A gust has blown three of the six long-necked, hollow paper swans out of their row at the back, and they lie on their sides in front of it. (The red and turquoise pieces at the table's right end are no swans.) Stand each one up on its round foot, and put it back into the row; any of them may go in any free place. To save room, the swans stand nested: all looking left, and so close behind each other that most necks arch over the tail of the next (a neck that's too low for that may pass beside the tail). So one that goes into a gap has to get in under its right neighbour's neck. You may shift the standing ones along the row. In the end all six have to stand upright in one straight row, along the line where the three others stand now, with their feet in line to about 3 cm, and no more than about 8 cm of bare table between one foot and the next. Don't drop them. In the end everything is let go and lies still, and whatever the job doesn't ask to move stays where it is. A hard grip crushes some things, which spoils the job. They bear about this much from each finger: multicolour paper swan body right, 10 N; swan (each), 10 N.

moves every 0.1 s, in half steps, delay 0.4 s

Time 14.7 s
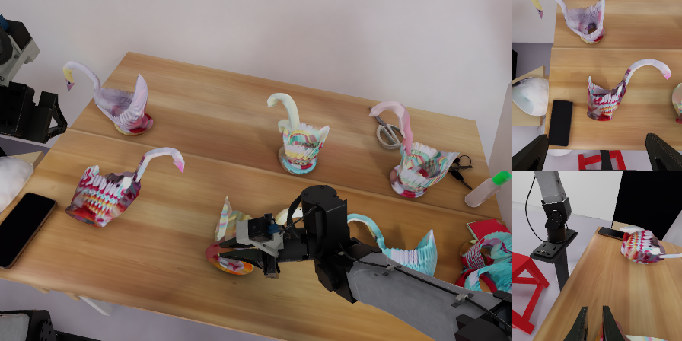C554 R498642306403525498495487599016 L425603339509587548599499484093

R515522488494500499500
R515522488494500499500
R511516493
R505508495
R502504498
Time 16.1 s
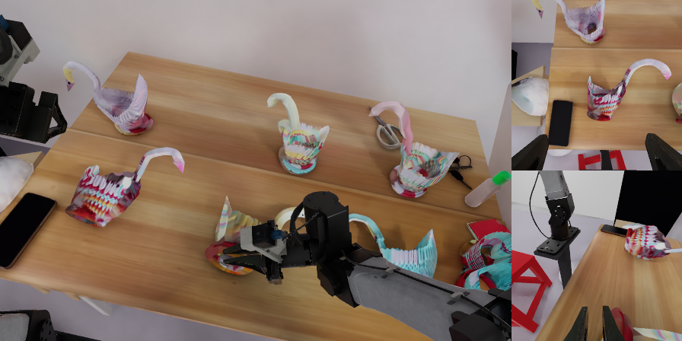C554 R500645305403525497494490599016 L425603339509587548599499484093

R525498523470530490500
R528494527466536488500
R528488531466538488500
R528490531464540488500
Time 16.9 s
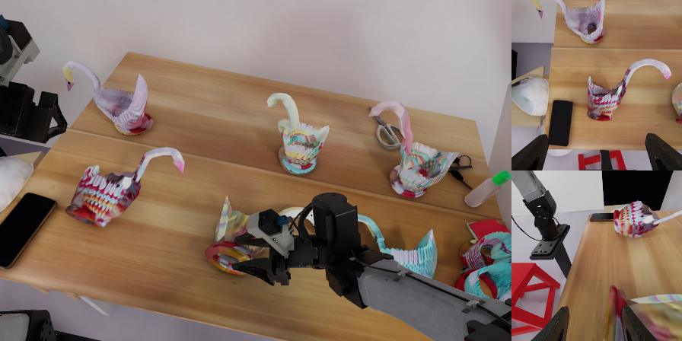C554 R505648307405532506509510599051 L425603339509587548599499484093

R523476541472542489500
R524472545472542489500
R524468549473542491500
R524468549475542491500
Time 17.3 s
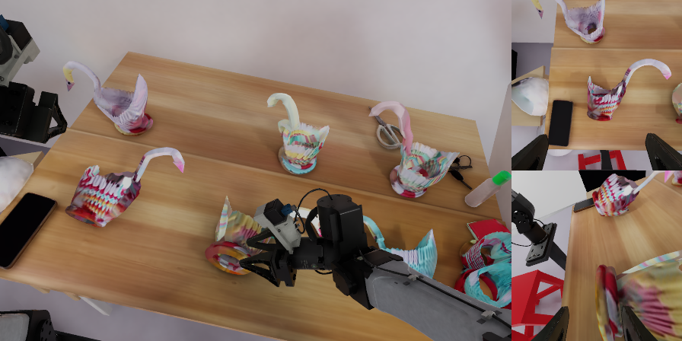C554 R510652309411543514530534589051 L425603339509587548599499484093

R522468548475540491500
R522468548476540489500
R524470549476540489500
R524474547474542489500
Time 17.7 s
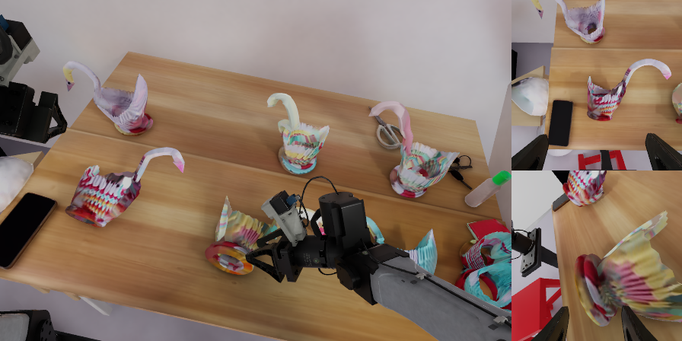C554 R514654312418554519548548573051 L425603339509587548599499484093

R524480547472542489500
R524486545470542488500
R526492545470540488500
R526492545470540488500
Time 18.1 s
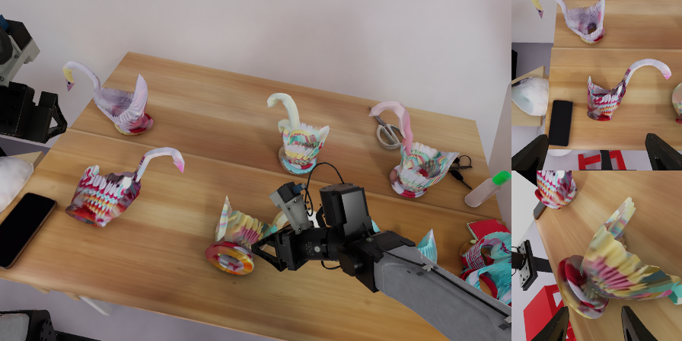C554 R518654315426563522563556554051 L425603339509587548599499484093

R524490545472540487500
R524490543472540485500
R524490543472540485500
R526492543472542485500
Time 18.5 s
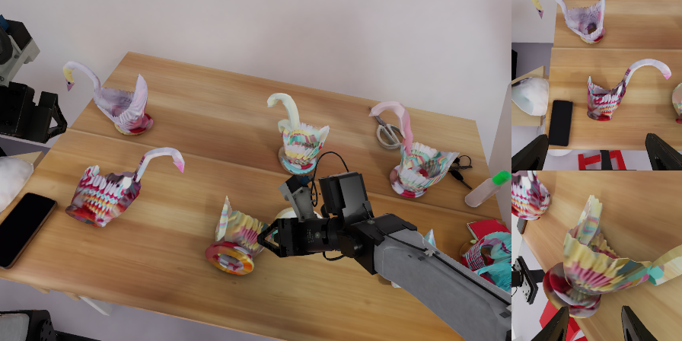C554 R521655318433571521573560533051 L425603339509587548599499484093

R526492543472542485500
R526494543472540485500
R524494543472540485500
R521494540476536487500
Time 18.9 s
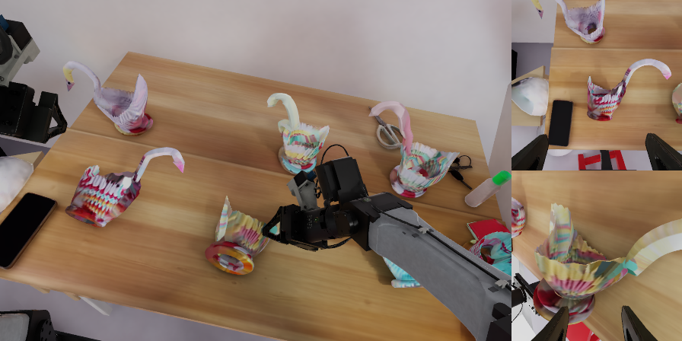C554 R525657322443581516582557504051 L425603339509587548599499484093

R516490532485528490500
R516488530489524489500
R516488528487524490500
R514488529491520491500
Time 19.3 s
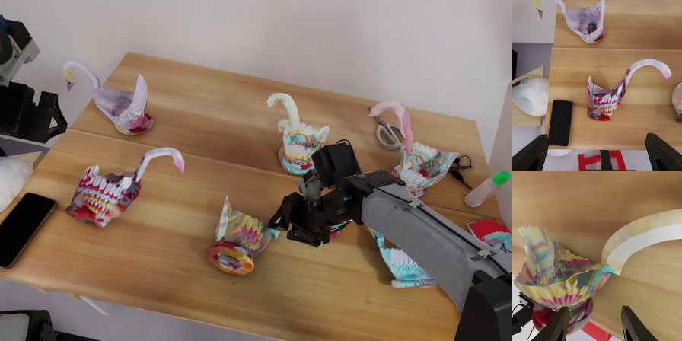C554 R528659325450586509584550481051 L425603339509587548599499484093

R513490527493518491500
R513490525491518489500
R513490525493516491500
R513490525495514491500
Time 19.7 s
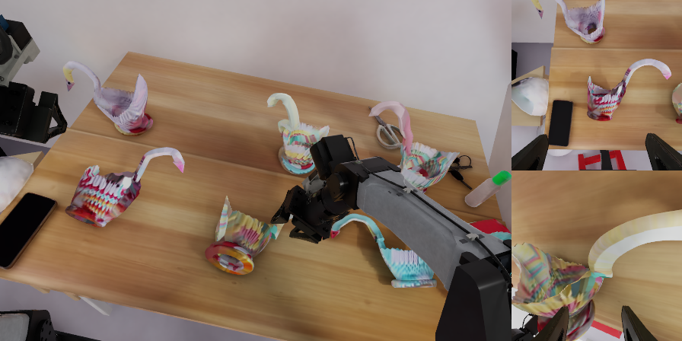C554 R530660327455589504582543463051 L425603339509587548599499484093

R511488521499510492500
R506486519503508494500
R506486517505506493500
R506486515505504493500
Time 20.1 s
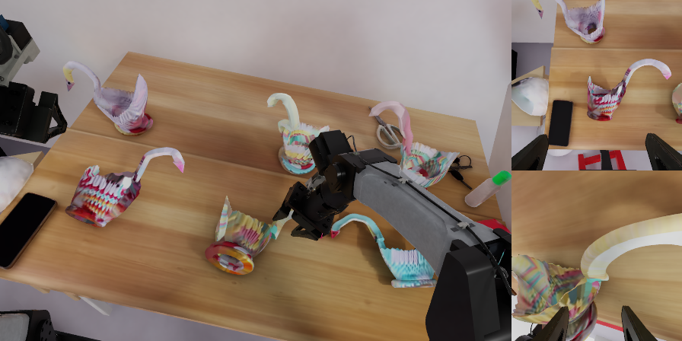C554 R531661328458591500581538455051 L425603339509587548599499484093

R506486515505504495500
R503488512503502496500
R503492508
R503496506
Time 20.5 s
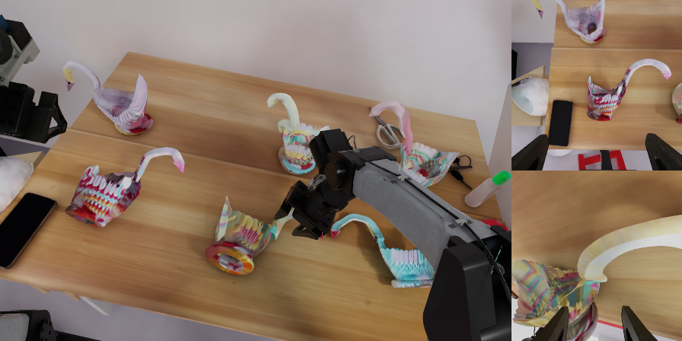C554 R532661329458591499580536452051 L425603339509587548599499484093

hold
hold
hold
hold
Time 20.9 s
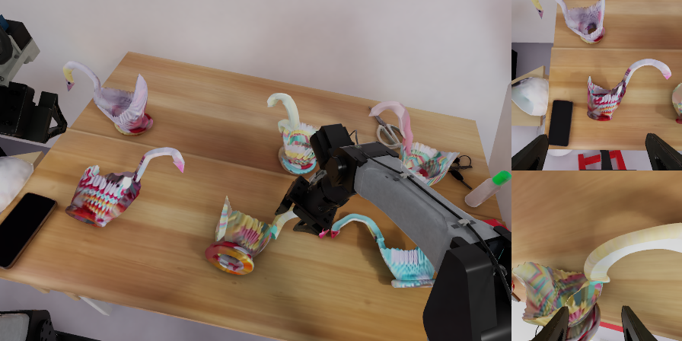C554 R532659331460592502580536452051 L425603339509587548599499484093

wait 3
R499510504
R497520506
R493532511
R492538515500498502500
R493532509
R493528505
R491522507
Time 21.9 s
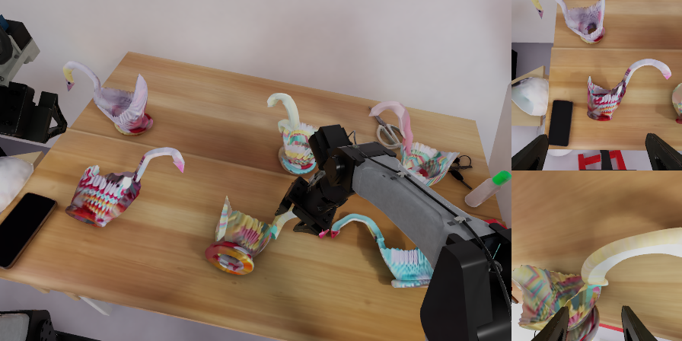C554 R532661331460592501580535451051 L425603339509587548599499484093

R491522505
R490524501499498504500
R492520499
R492520497
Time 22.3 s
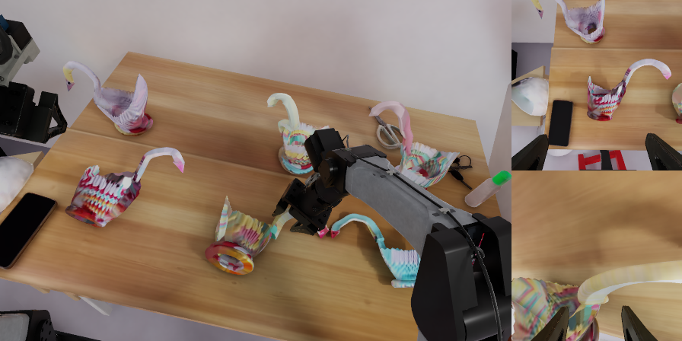C554 R532665333461592500580535451051 L425603339509587548599499484093

R490518499
R488520498
R489518495
R491512493
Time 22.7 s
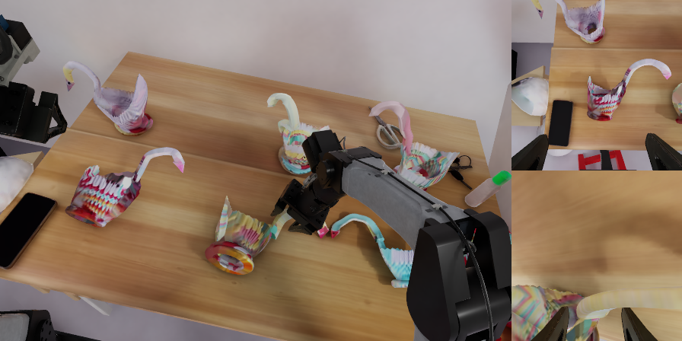C554 R531668335461592501580535451051 L425603339509587548599499484093

R491508491
R491508491
R491508491
R491508491
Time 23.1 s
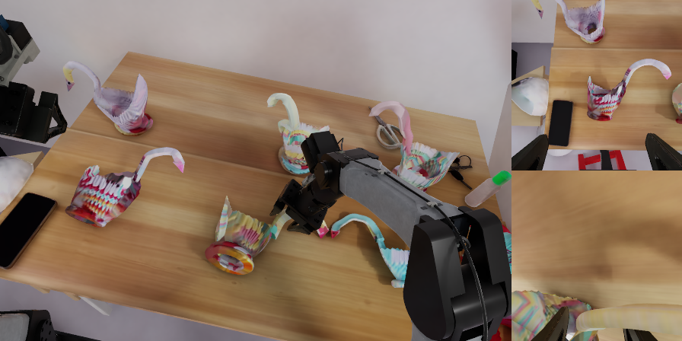C554 R531670336460592501580535451051 L425603339509587548599499484093

R493508489
R497508488
R497506490
R497504494
hold
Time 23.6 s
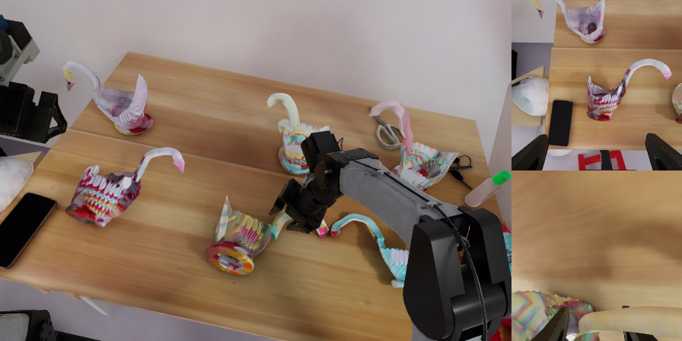C554 R531670336460591502580536452051 L425603339509587548599499484093

hold
hold
R500500498500498500475
R500500498500498500475
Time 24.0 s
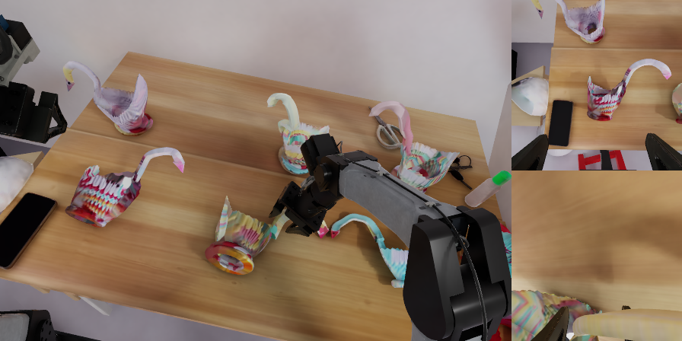C554 R530671335459591500579536451051 L425603339509587548599499484093

R500500500500500500488
hold
hold
hold
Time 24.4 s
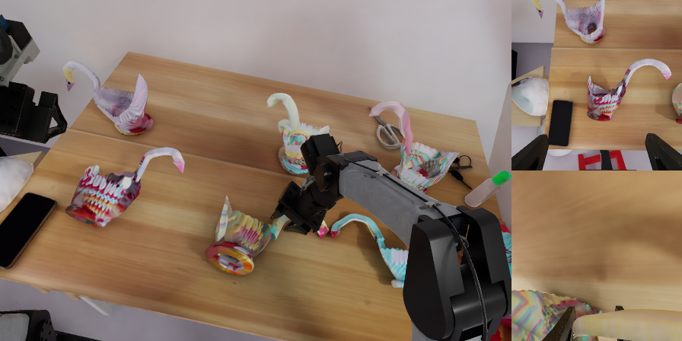C554 R530671335459591500579536451034 L425603339509587548599499484093

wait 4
R498496500504498498500
R496492500508496497500
R492482503516492496500
R490472503523488493500
R486456504533484492500
R485440506541482491500
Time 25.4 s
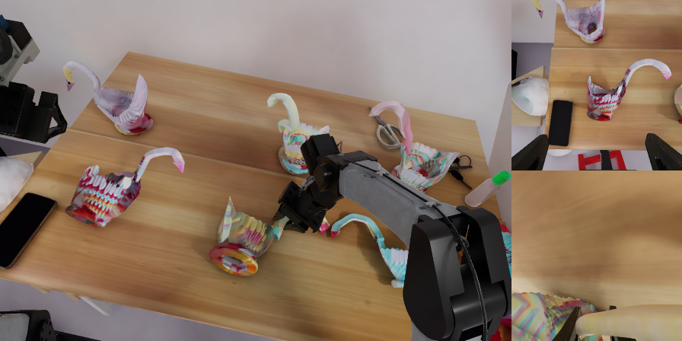C554 R530671335459591500579536451028 L425603339509587548599499484093

R483430508545480490500
R485426510549478492500
R489430509549478492500
R493434507549478492500
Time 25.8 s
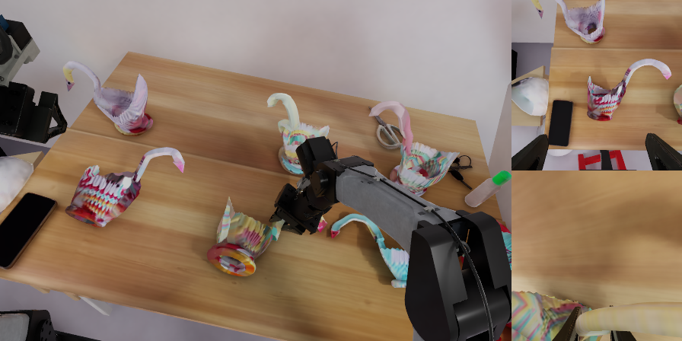C554 R528671335460592506583538458028 L425603339509587548599499484093

R495436507549478492500
R495436507549478492500
R497436504548478494500
R496438502548478496500
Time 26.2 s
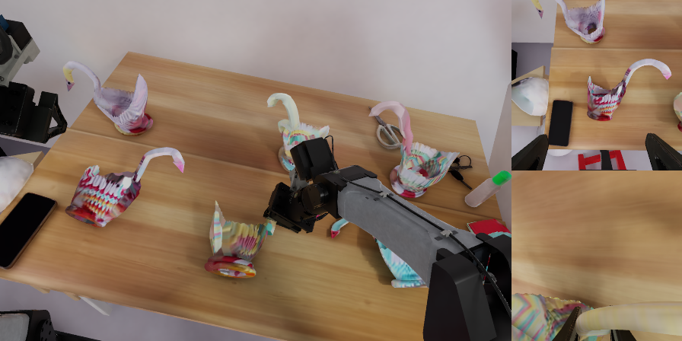C554 R524664335460589521587544477028 L425603339509587548599499484093

R498440500548478498500
R498442496548476498500
R499444494546476498500
R499446492546476500500
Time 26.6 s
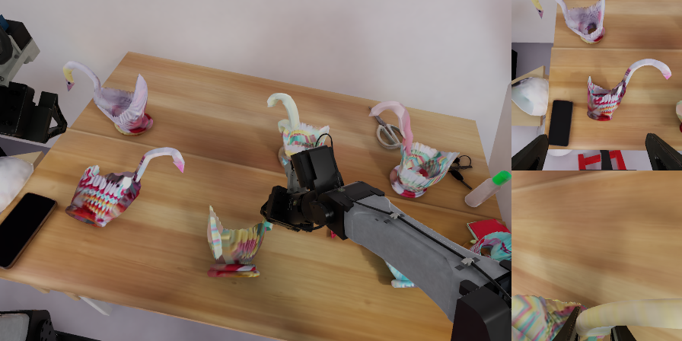C554 R522658335457583536589546497028 L425603339509587548599499484093

R499448492547474502500
R499450488545472505500
R500454486543472507500
R502456486541472509500
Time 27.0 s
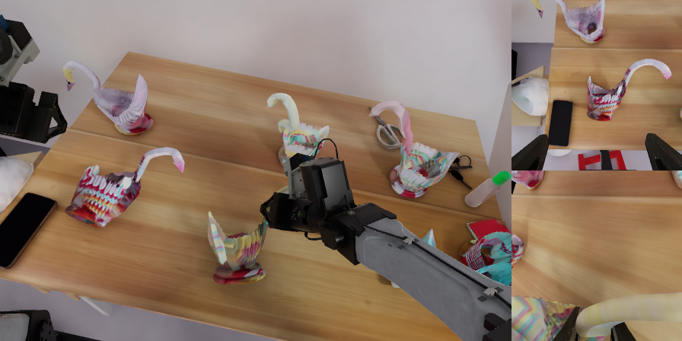C554 R522654335453575547587546515028 L425603339509587548599499484093

R510460485540472511500
R512462486540472511500
R512462482540470513500
R512464480540470513500
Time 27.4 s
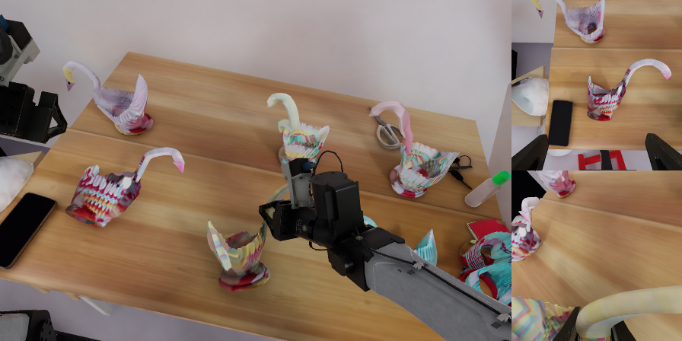C554 R520650333442560556582542539028 L425603339509587548599499484093

R514468480538468515500
R514472480538468515500
R515482478534468516500
R515500476528468515500
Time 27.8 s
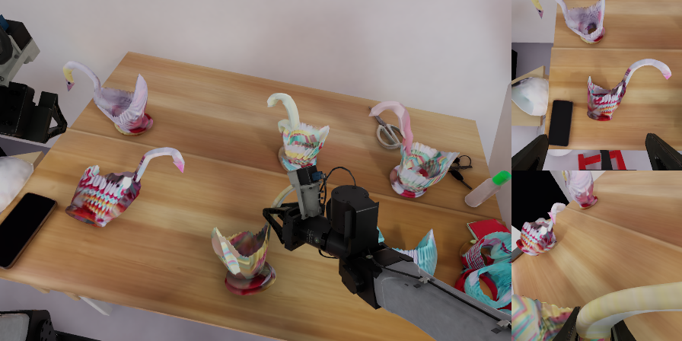C554 R522648331431544557573539557028 L425603339509587548599499484093

R513506476522468513500
R511508476518470514500
R505504479511478509500
R508508481507480509500
